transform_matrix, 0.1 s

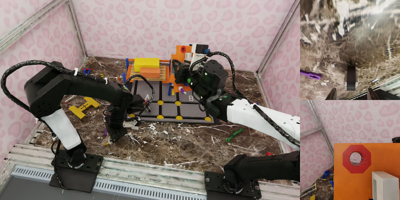R 306 -52 331, 82 57 2, 55 -78 -31, 31. L 116 189 44, -17 23 -96, -80 -59 0, 39. Camera -278 -32 746, 67 10 -74, 15 -99 0
right matrix: 0.155 0.546 0.823 0.306 -0.265 -0.780 0.568 -0.052 0.952 -0.306 0.024 0.331; gripper: 0.031
left matrix: 0.570 -0.804 -0.171 0.116 -0.770 -0.595 0.231 0.189 -0.287 0.000 -0.958 0.044; gripper: 0.039

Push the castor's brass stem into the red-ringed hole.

right gripper: 0.000
left matrix: 0.566 -0.807 -0.168 0.117 -0.774 -0.591 0.226 0.191 -0.282 0.003 -0.959 0.034
